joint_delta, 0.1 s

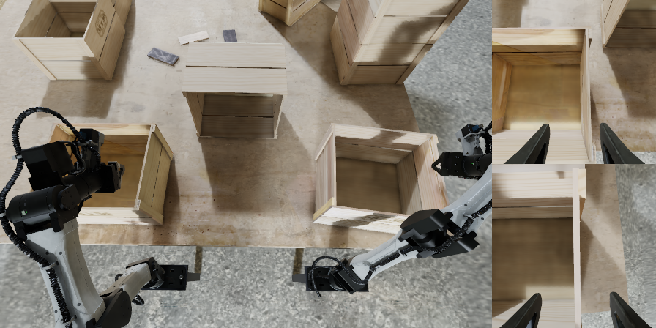R joints -49 119 138 -92 -15 -40, 311 -608 257, 36 -4 -93, -13 -99 -1, 66. L joints 17 70 99 -81 11 13, 259 355 350, 63 -1 -77, 0 -100 1, 49. Camera 3 2 952, 41 0 -91, 1 -100 0

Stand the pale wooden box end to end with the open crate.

R499474395567500499497 L500500500500500500499
